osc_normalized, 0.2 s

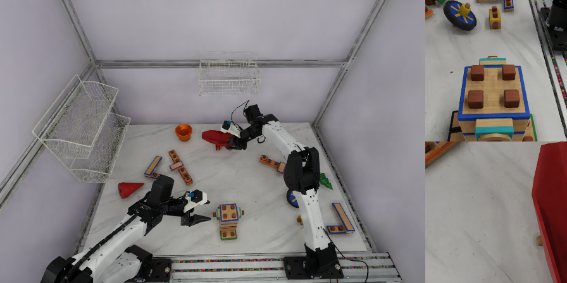R 495 -28 120, 10 69 -72, 98 -21 -7, 31. L 161 73 156, 4 -92 -38, -100 -5 0, 55. Camera -127 62 878, 65 -1 -76, -2 -100 0

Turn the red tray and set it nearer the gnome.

[0.061, -0.017, -0.044, -0.015, -0.006, -0.009, 0.37, 0.000, 0.000, 0.000, 0.000, 0.000, 0.000, -0.18]
